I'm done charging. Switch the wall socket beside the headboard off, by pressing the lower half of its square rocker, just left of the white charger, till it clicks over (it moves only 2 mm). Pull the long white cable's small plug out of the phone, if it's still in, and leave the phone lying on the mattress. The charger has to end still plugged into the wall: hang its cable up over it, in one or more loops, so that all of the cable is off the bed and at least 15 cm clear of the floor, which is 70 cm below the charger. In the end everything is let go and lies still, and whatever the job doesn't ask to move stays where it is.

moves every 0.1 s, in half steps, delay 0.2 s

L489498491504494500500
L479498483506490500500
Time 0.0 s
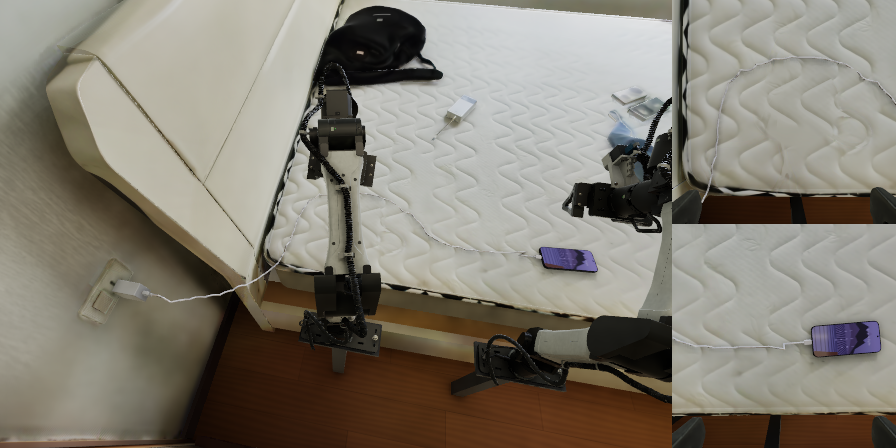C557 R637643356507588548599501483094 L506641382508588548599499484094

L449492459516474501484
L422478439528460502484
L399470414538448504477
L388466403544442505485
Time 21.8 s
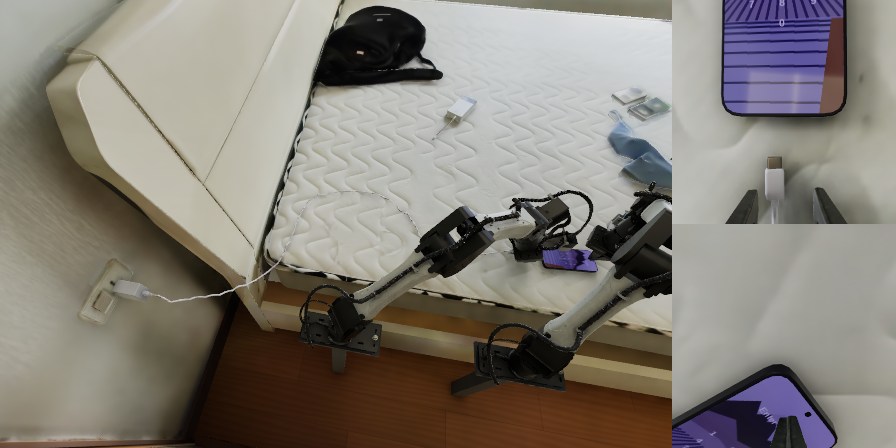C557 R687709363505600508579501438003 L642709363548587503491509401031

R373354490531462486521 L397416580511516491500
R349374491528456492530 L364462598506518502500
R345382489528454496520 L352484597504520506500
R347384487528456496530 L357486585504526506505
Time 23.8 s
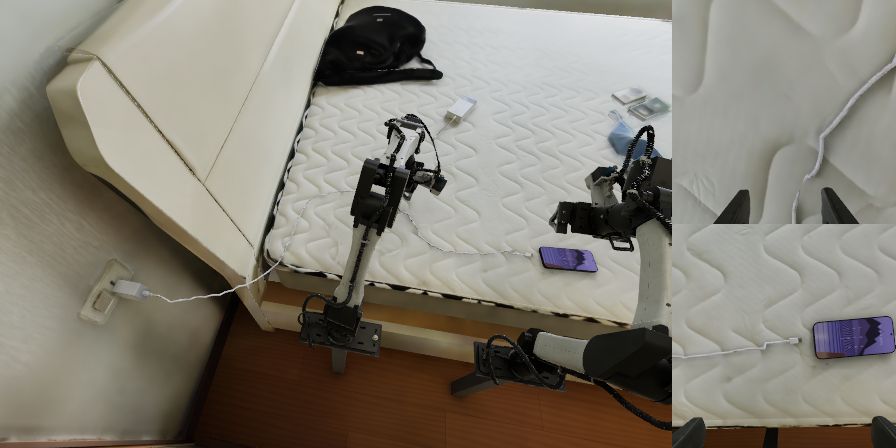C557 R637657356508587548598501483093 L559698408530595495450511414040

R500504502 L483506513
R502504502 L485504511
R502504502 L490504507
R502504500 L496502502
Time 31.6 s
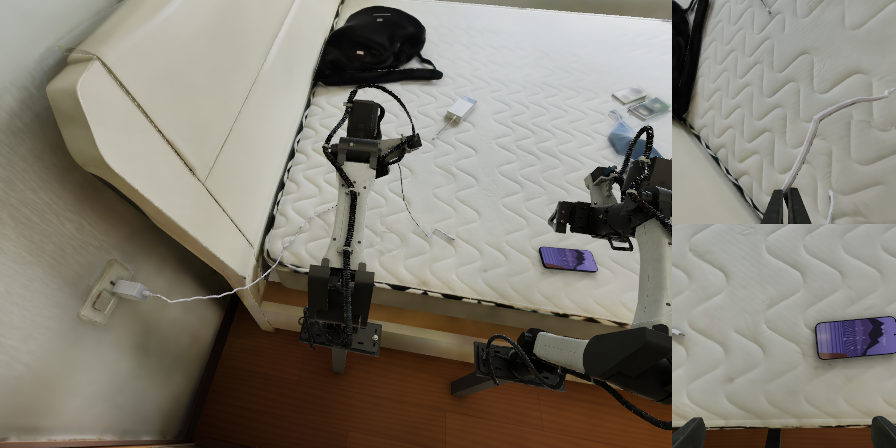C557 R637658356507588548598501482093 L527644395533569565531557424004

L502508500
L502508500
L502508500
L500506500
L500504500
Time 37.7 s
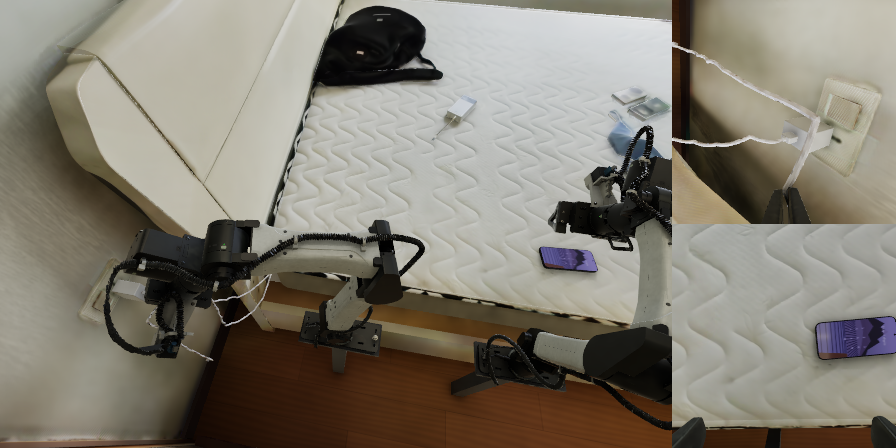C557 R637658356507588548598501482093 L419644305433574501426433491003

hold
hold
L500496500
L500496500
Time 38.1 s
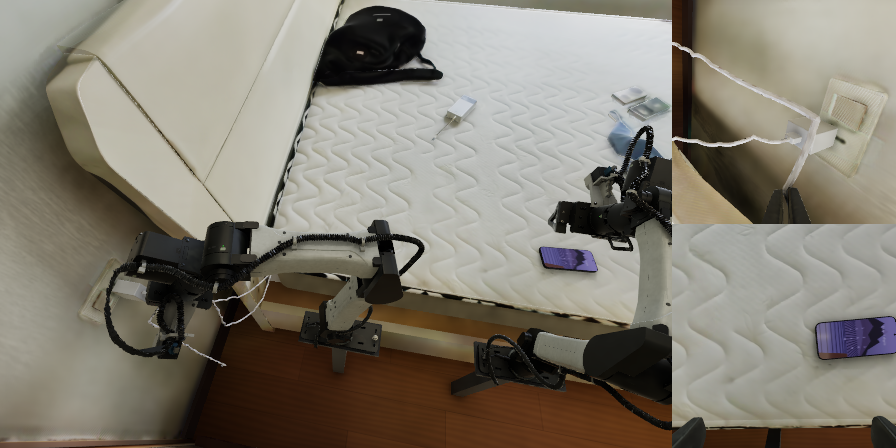C557 R637658356507588548598501482093 L419644305433574502426434491003

L500496500
L500496500
L502496500
L502496500
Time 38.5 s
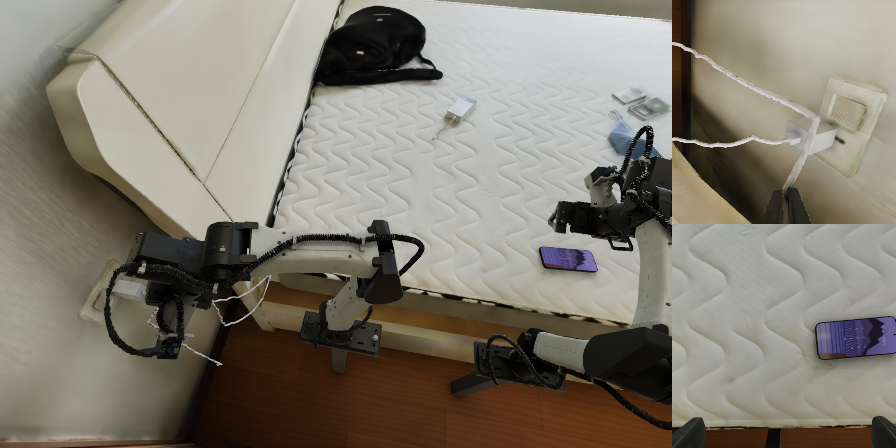C557 R637658356507588548598501482093 L419644305433574502426433491003

hold
hold
hold
hold
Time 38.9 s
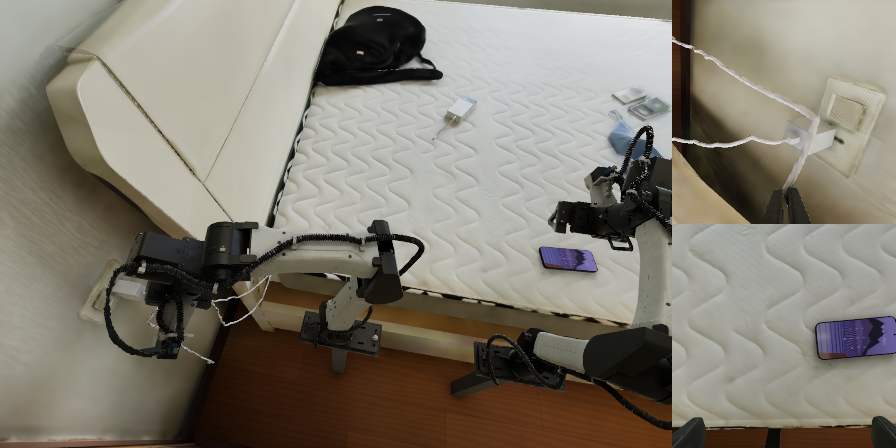C557 R637658356507588548598501482093 L419644305433574502426433491003

hold
hold
hold
hold
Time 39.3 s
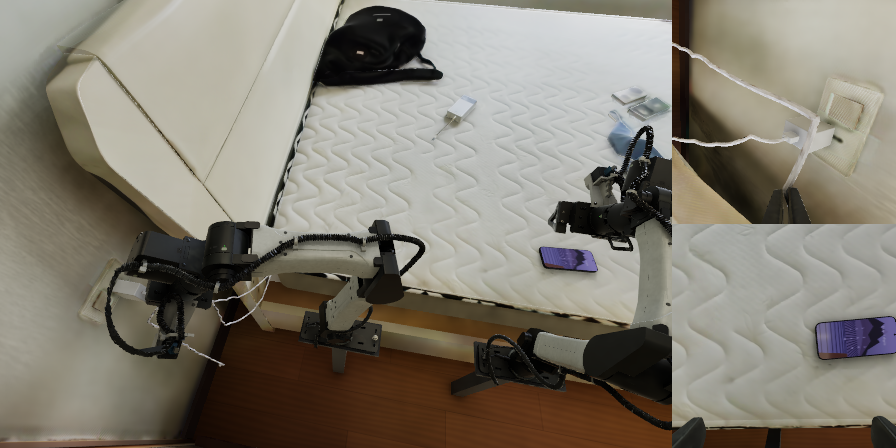C557 R637658356507588548598501482093 L419644305432574502426433491003

hold
hold
hold
hold
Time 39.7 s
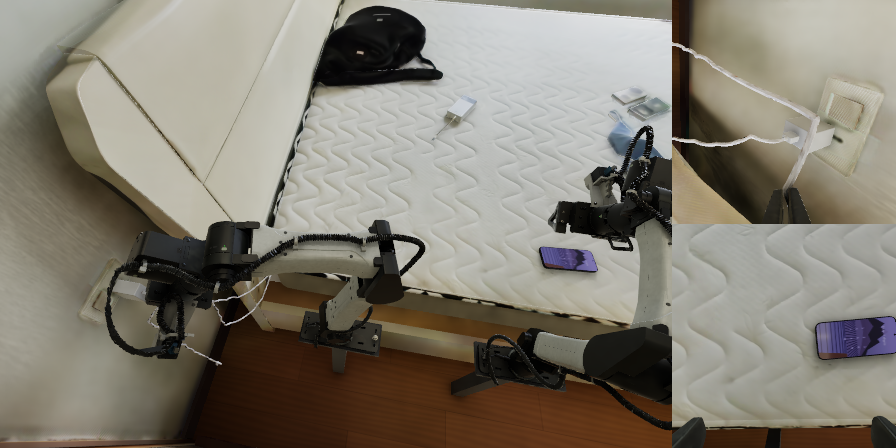C557 R637658356507588548598501482093 L419644305432574502426433491003

hold
hold
hold
hold
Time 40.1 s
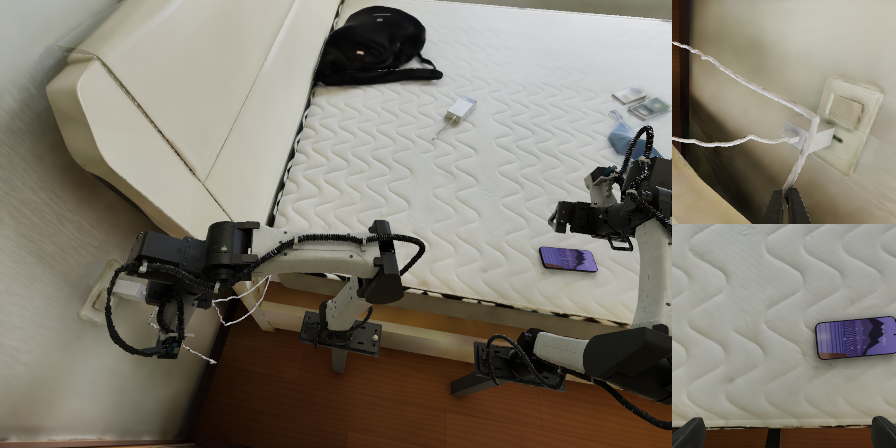C557 R637658356507588548598501482093 L419644305432574502426433491003

hold
hold
hold
hold
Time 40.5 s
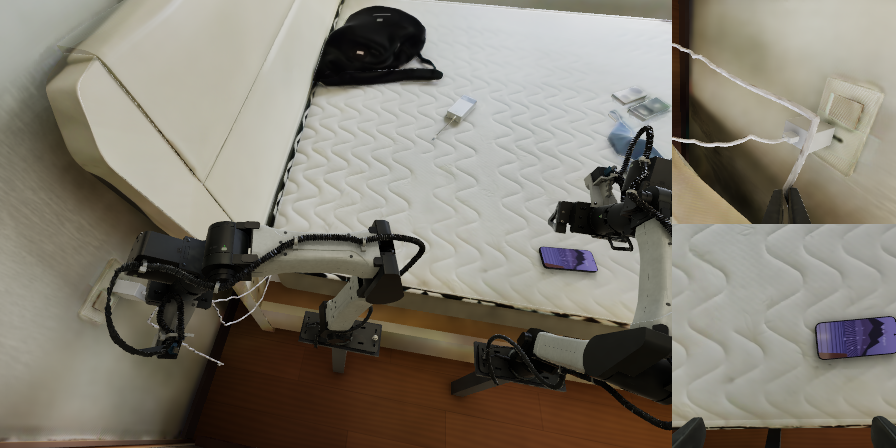C557 R637658356507588548598501482093 L419644305432574502426433491003

hold
hold
hold
hold
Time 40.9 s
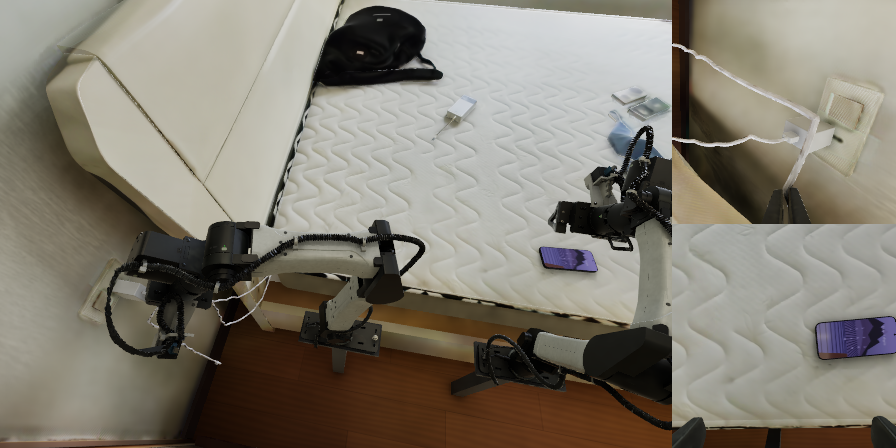C557 R637658356507588548598501482093 L419644305432574502426433491003

hold
hold
hold
hold
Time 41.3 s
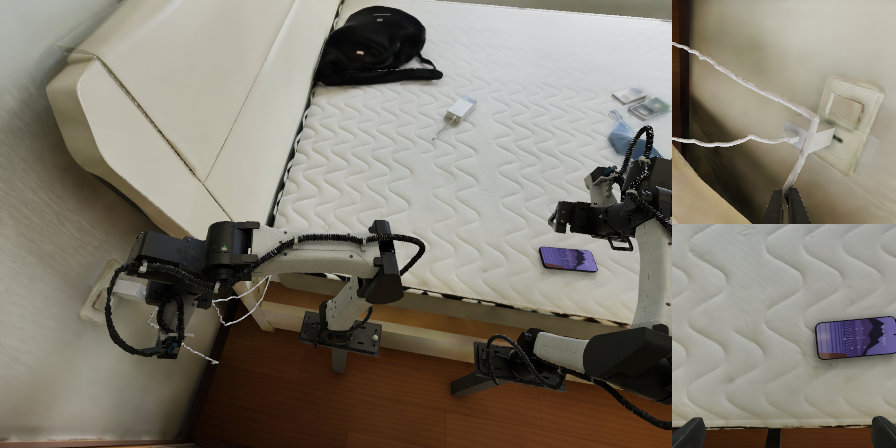C557 R637658356507588548598501482093 L419644305432574502426433491003

hold
hold
hold
hold
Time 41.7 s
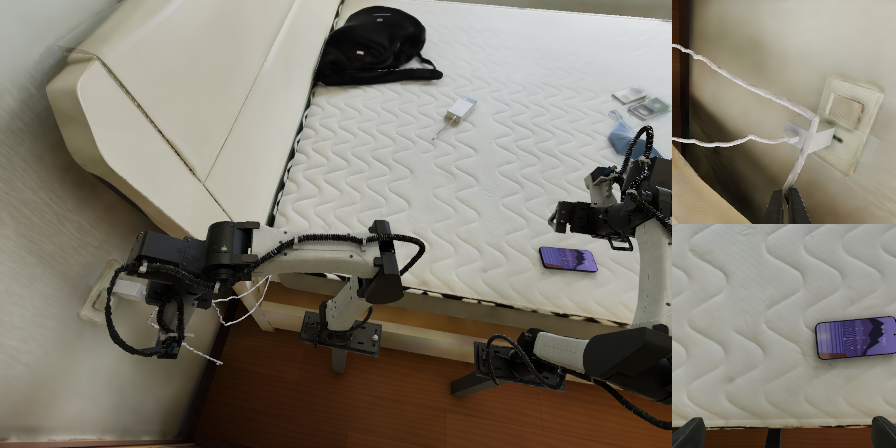C557 R637658356507588548598501482093 L419644305432574502426433491003

hold
hold
hold
hold
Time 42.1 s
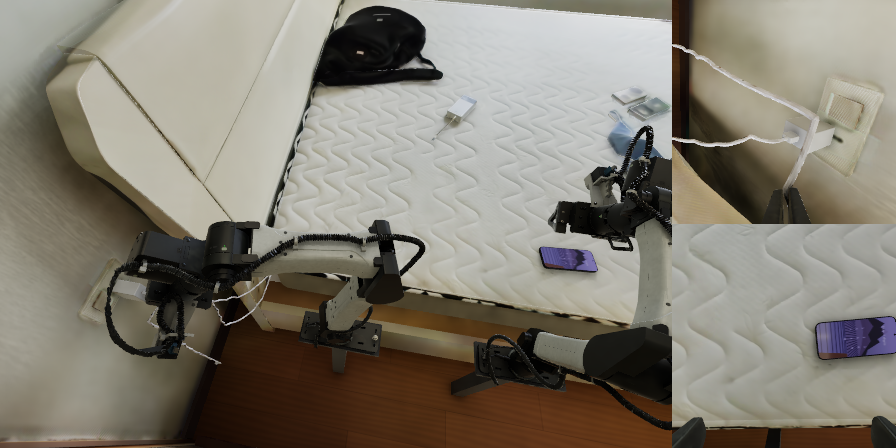C557 R637658356507588548598501482093 L419644305432574502427433491003

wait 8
L500490496498498502497
L500478492498498504497
L499446482497494512497
L498416470495490520497
L497388456494486528497
L499376450492484533497
L499370448492484533497
L499372446492482533497
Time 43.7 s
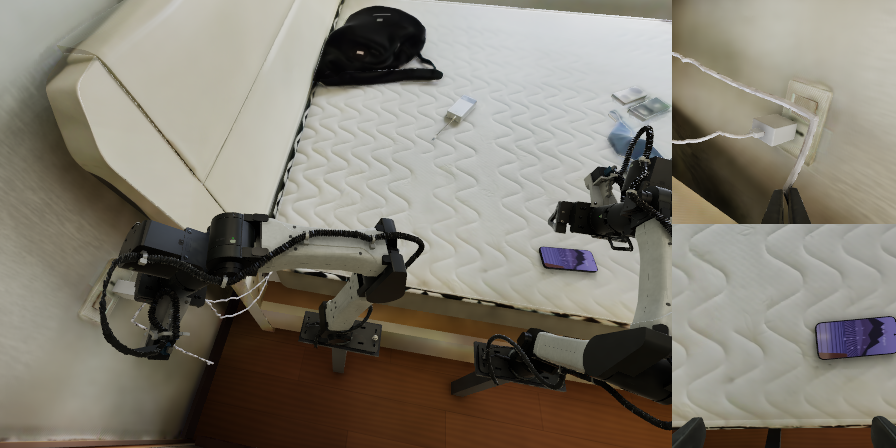C557 R637658356507588548598501482093 L419627300422563497438423489003

L495376446492482531497
L491384444492482529497
L487384445492482529497
L489382445492482529497
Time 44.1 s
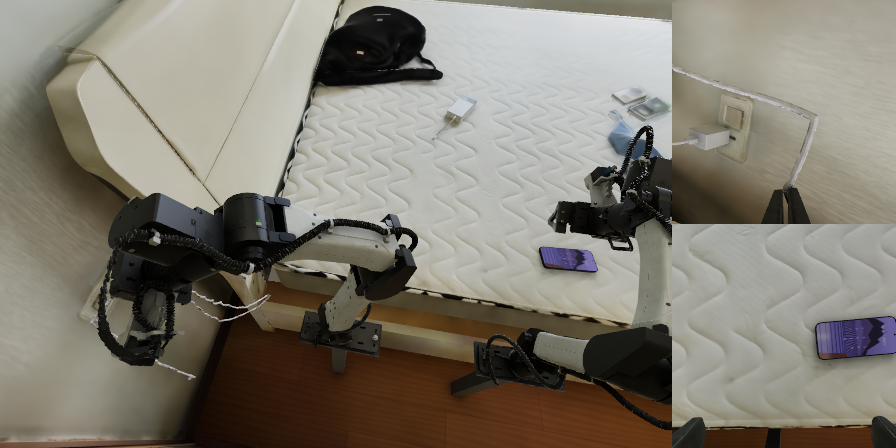C557 R637658356507588548598501482093 L420604293412545488456411488003

L491390448494484528497
L491400450494486526497
L490432463497488516497
L486456473499492510497
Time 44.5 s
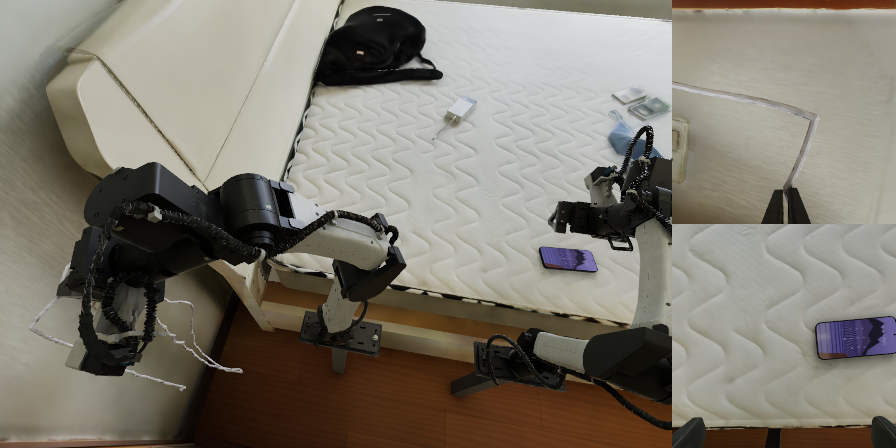C557 R637658356507588548598501482093 L420584285407528478474404489003

L487486483
L489502485
L489506487
L489502489
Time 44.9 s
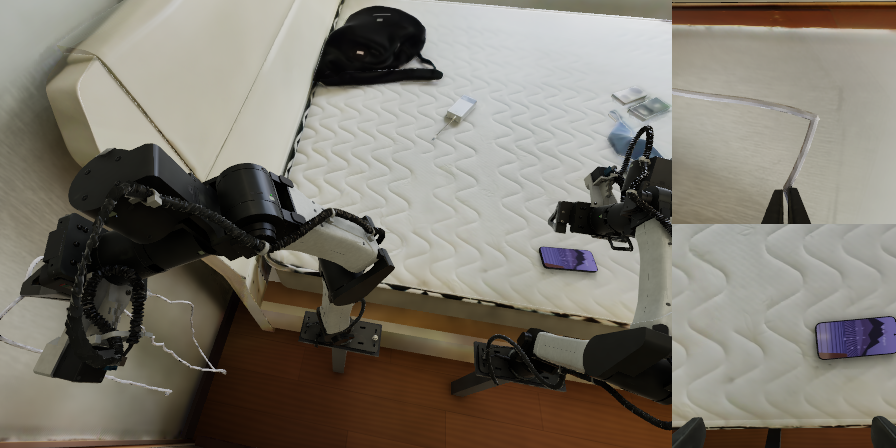C557 R637658356507588548598501482093 L420578283406524476478403490003

L489502489
L489500489
L489500491
L492498492
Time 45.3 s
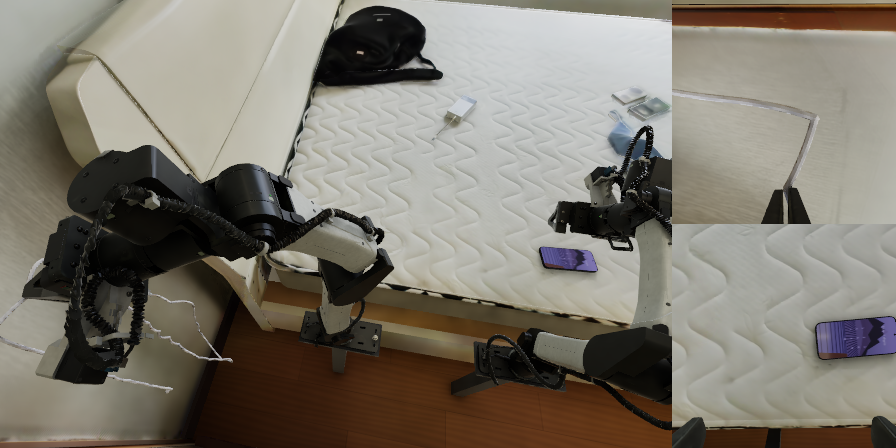C557 R637658356507588548598501482093 L420579283406524475477403490003

L496496496
L500494498
L500492500
L500494500
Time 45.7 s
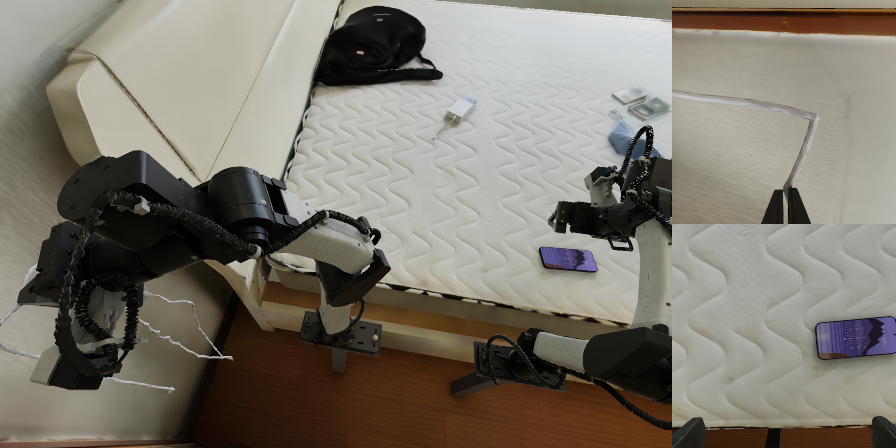C557 R637658356507588548598501482093 L419580282407525475477403489003

L500494500
L500496500
L500496500
hold
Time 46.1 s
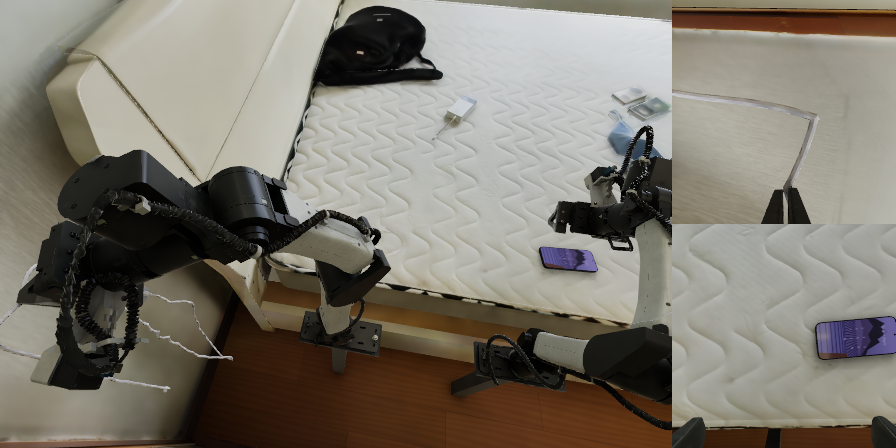C557 R637658356507588548598501482093 L419579282406525475477403489003

hold
hold
hold
hold
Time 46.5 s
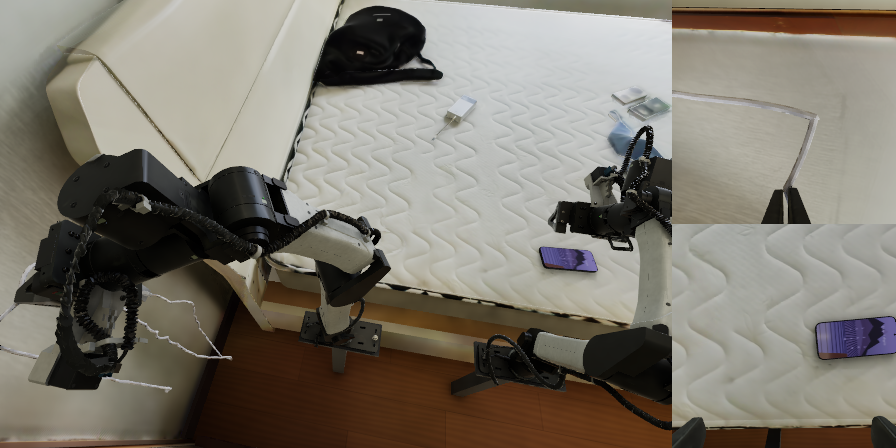C557 R637658356507588548598501482093 L419579282406524475478403489003

hold
hold
hold
hold
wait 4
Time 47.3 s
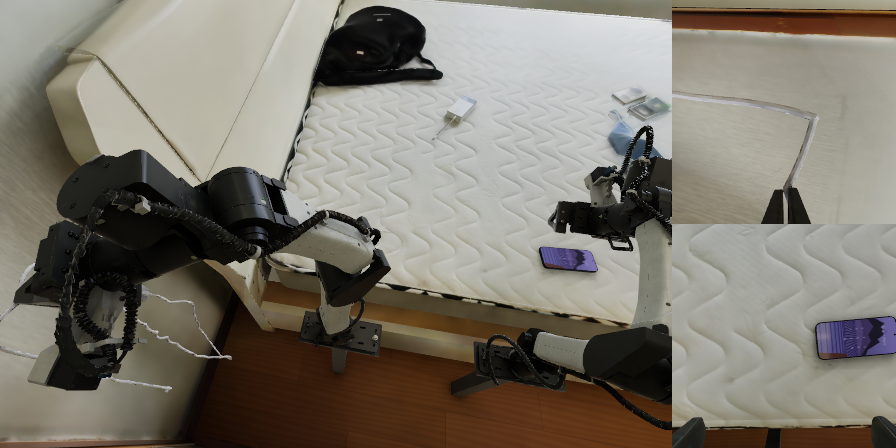C557 R637658356507588548598501482093 L418579282406524475478403489003

hold
hold
L502510506502502498497
L503520510502502496497
L501550524503506488497
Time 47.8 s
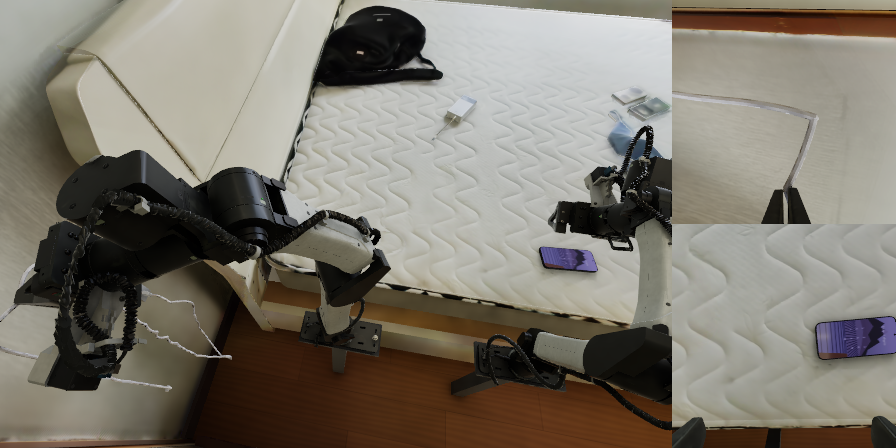C557 R637658356507588548598501482093 L418579282406525475478403489003

L500570536503510482497
L499596550505514476497
L498608558504516472497
L498618558504514470497
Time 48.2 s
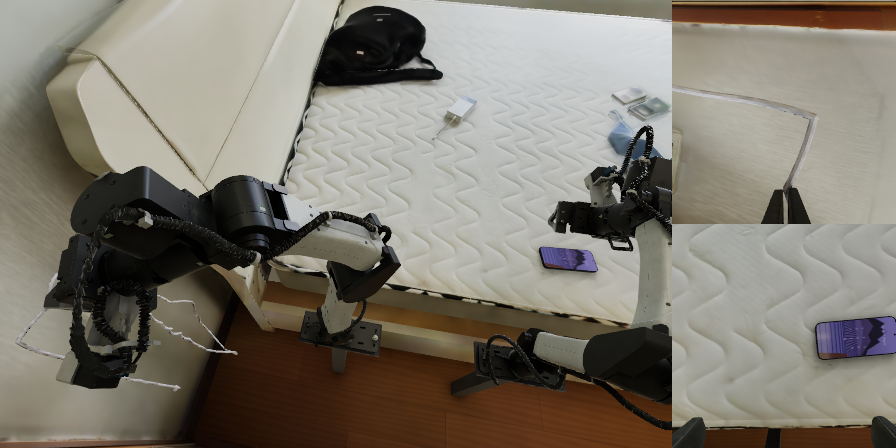C557 R637658356507588548598501482093 L419591285409535479467407487003

L497620556504514470497
L497622554504512470497
L499620554504512470497
L499620556504512470497
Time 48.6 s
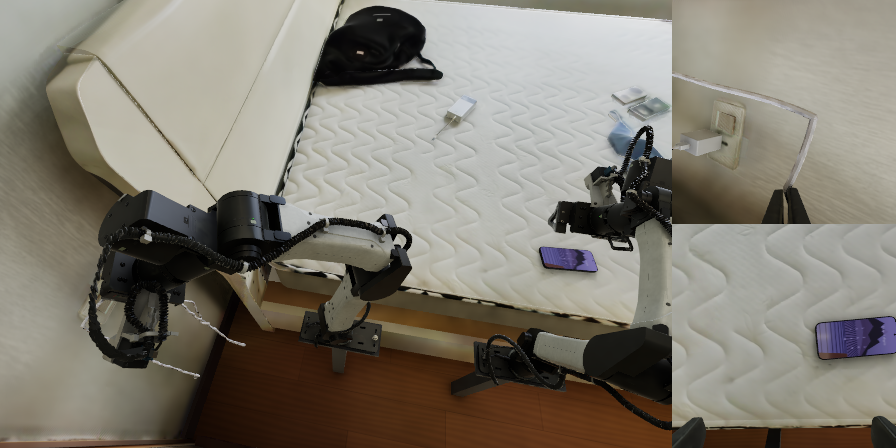C557 R637658356507588548598501482093 L419613295416553490449415487003

L499620554504512470497
L501612550504510470497
L501600544504508474497
L502572534503506480497
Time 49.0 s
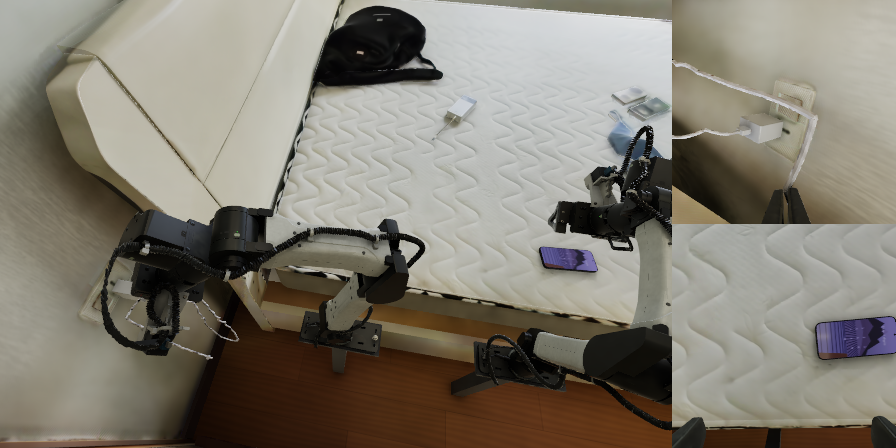C557 R637658356507588548598501482093 L419634304426567499433426490003

L501552524501504486497
L501526514500502492497
L501516510500500494497
L502510508
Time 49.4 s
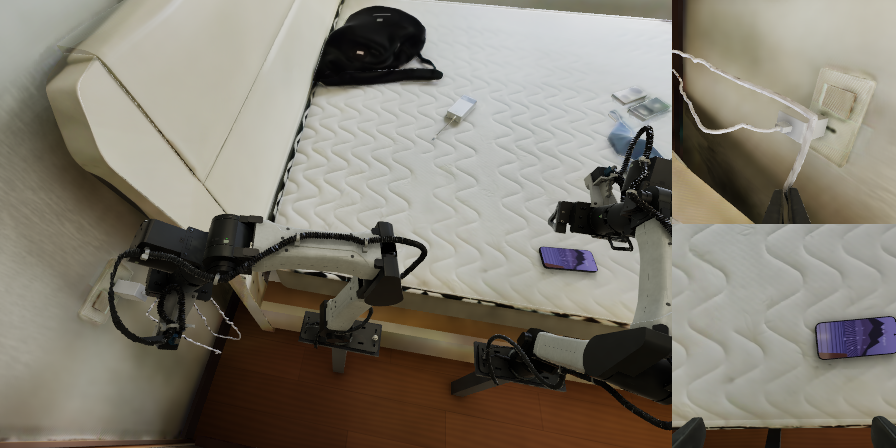C557 R637658356507588548598501482093 L419643308431572502428432490003

L502510508
L502512506498500494497
L502512506498500494497
L502512504498500494497
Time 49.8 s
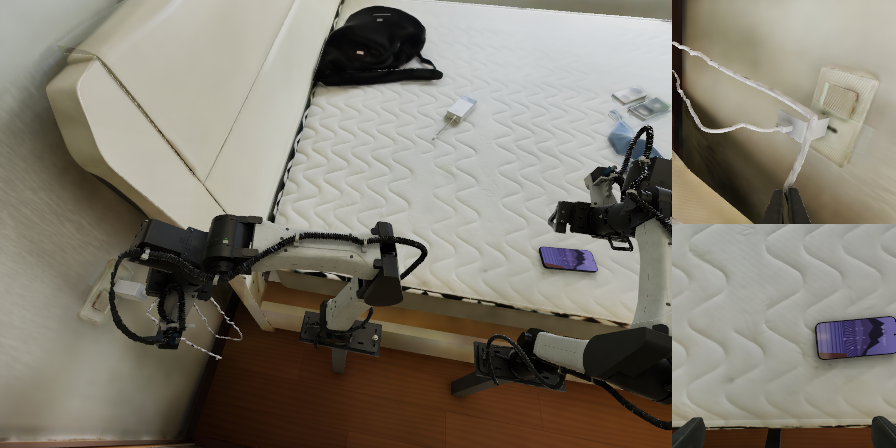C557 R637658356507588548598501482093 L418643308431572502428431490003

L502512500498500494497
L502510498
L504510500
L504510500
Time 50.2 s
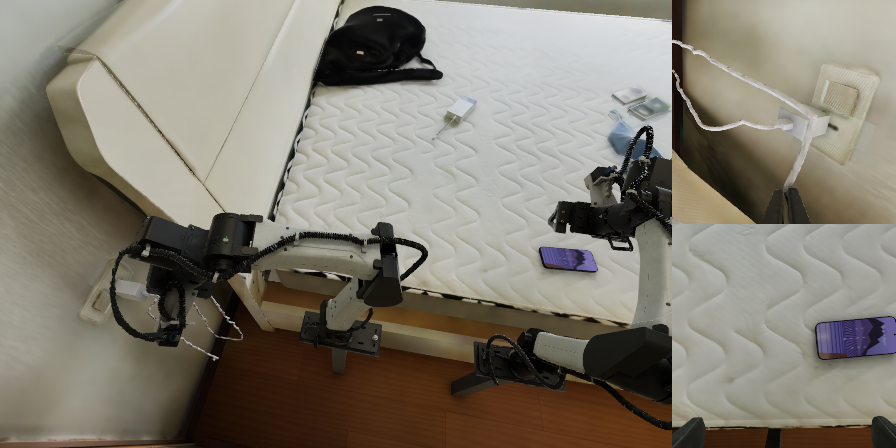C557 R637658356507588548598501482093 L418643309431572502428431491003

L504508500
L504506500
L502504500
hold
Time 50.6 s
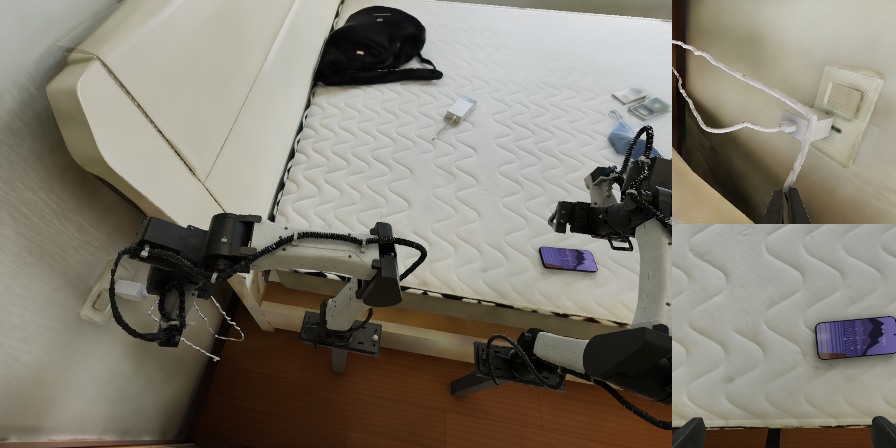C557 R637658356507588548598501482093 L418644309432573501427433491003

hold
hold
hold
hold
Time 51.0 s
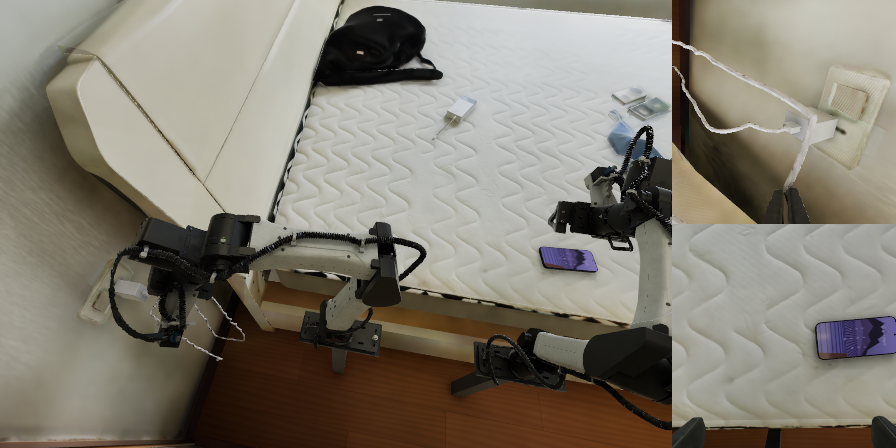C557 R637658356507588548598501482093 L419644309433574501426433491003

hold
hold
hold
hold
hold
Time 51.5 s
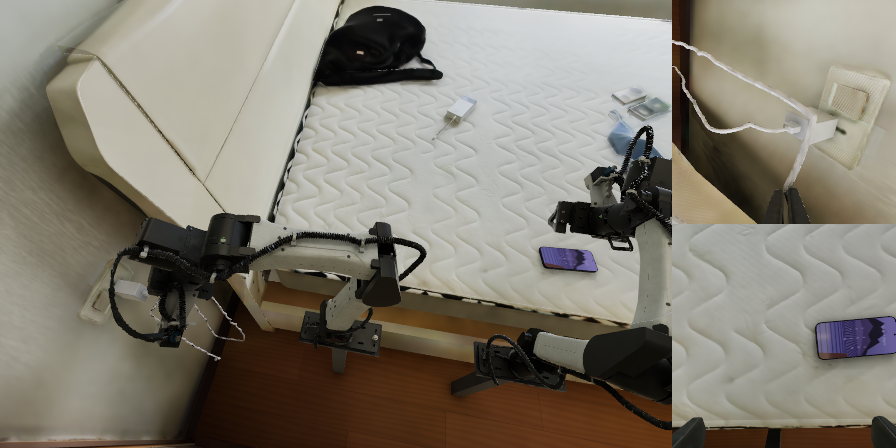C557 R637658356507588548598501482093 L419644309433574501426433491003

hold
L492500502500498500497
L484500505500494500497
L461504510500488502497
L441500514502480504497
L421490513502478508497
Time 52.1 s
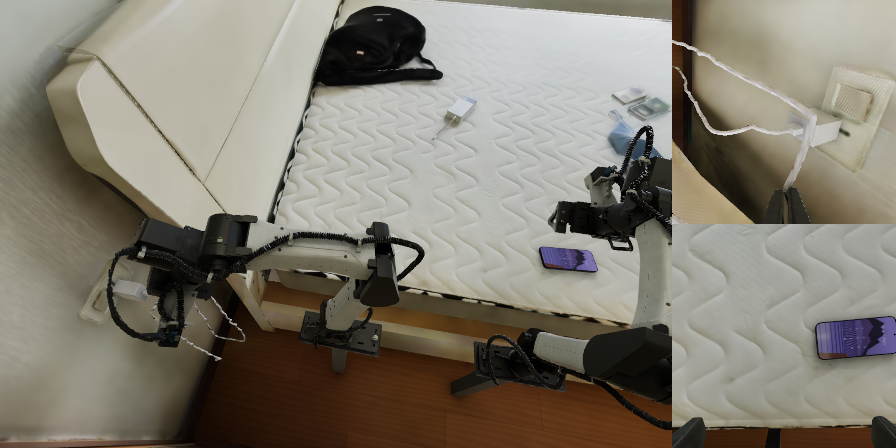C557 R637658356507588548598501482093 L417647310435576501424436492003

L408480510503480512497
L406474508501484514497
L408474510501488514497
L411476511503490514497
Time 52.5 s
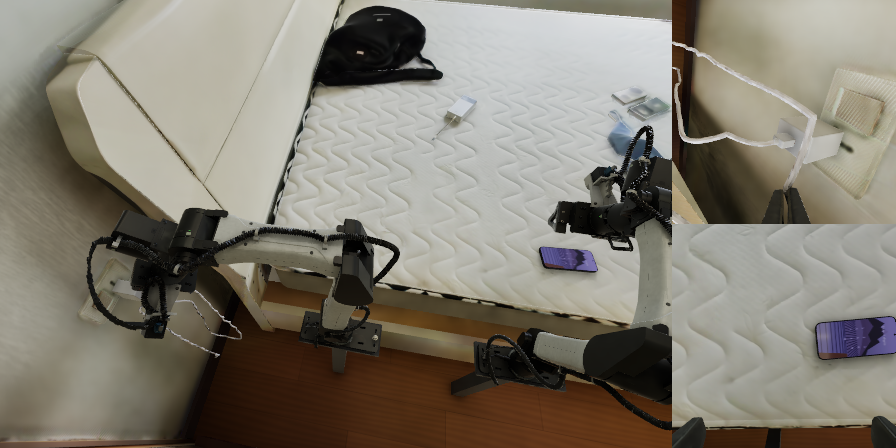C557 R637658356507588548598501482093 L406650313438578497423438487003

L411478511503492514497
L426486508503492512497
L440494508503494512497
L462502504503494512497
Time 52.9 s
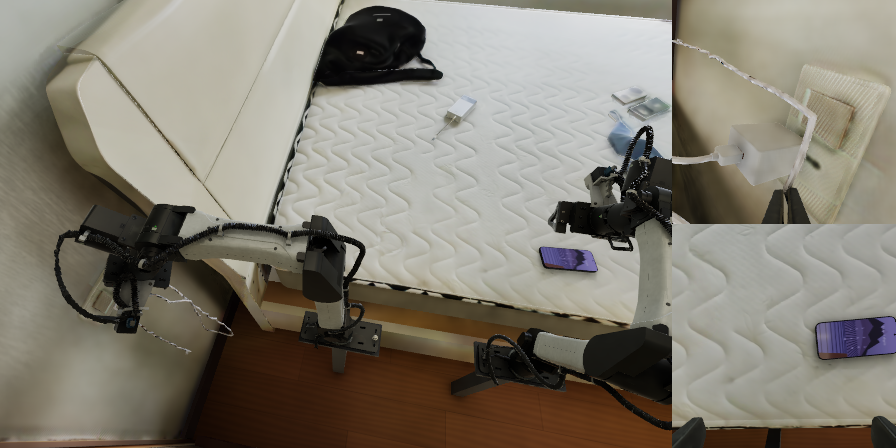C557 R637658356507588548598501482093 L393650314437577495424437486003

L472504502501494512497
L480504501501494510497
L486510501500496506497
L490504501502496506497
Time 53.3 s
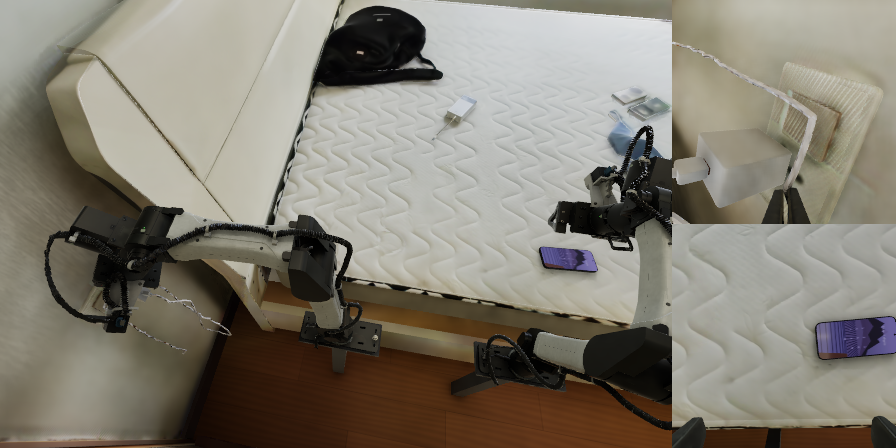C557 R637658356507588548598501482093 L390652314435576495425435485003

L490502501502496506497
L492500500502496506497
L492498500502496506497
L492498500502496506497
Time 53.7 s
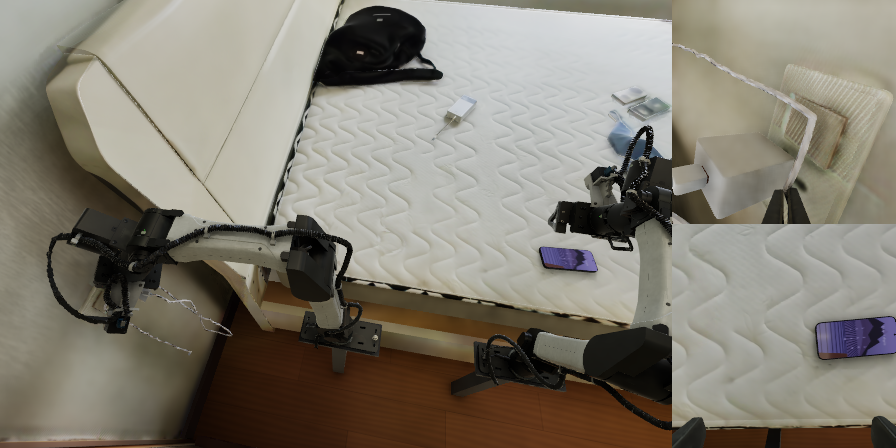C557 R637658356507588548598501482093 L389652314435576495426435485003

L494498500502496504497
L496498500
L496496500
hold
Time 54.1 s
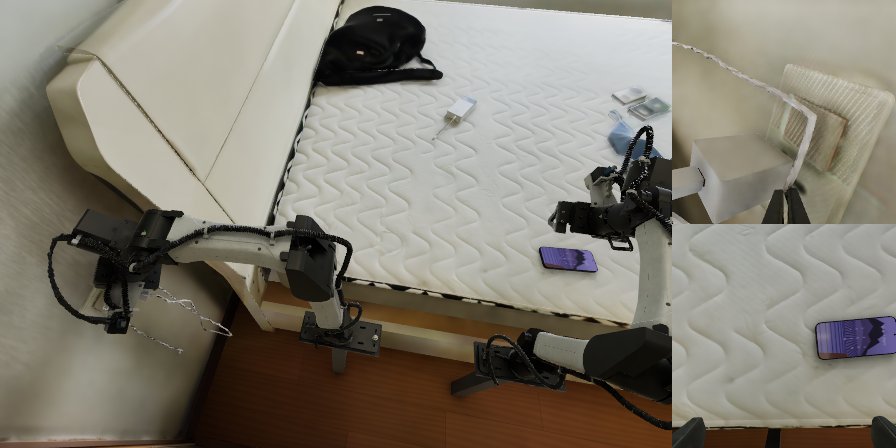C557 R637658356507588548598501482093 L389653314434575495426434484003

hold
hold
hold
hold
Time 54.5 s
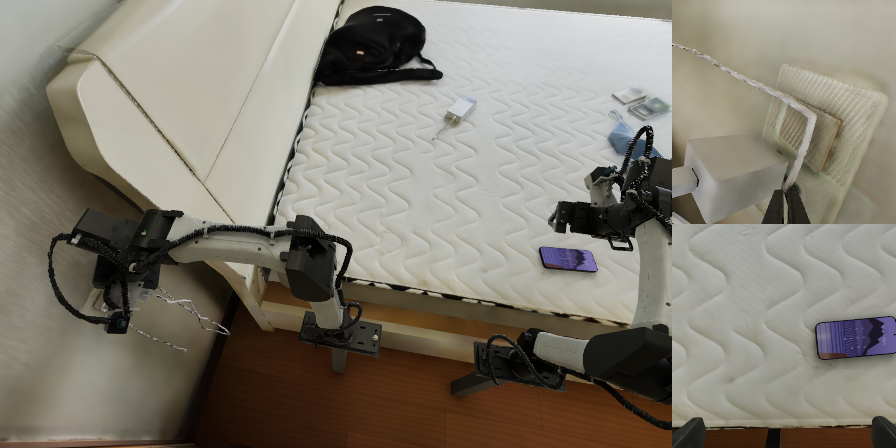C557 R637658356507588548598501482093 L388652314433574495427433483003

hold
hold
hold
hold
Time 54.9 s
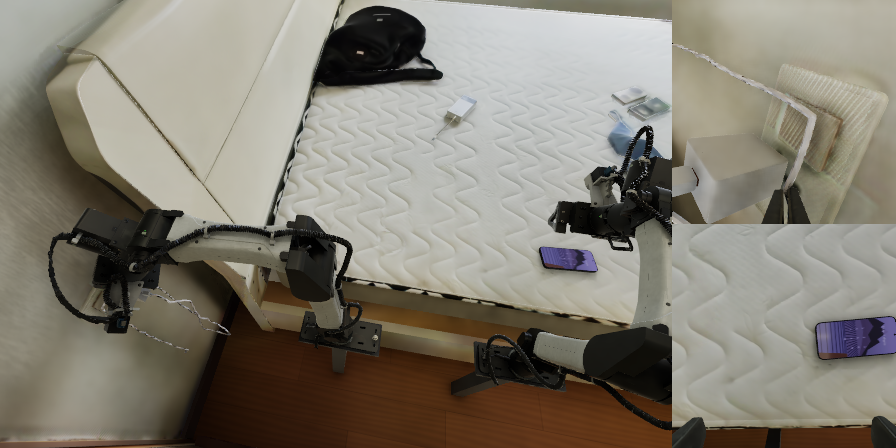C557 R637658356507588548598501482093 L388652314433574494427433483003

hold
hold
hold
hold
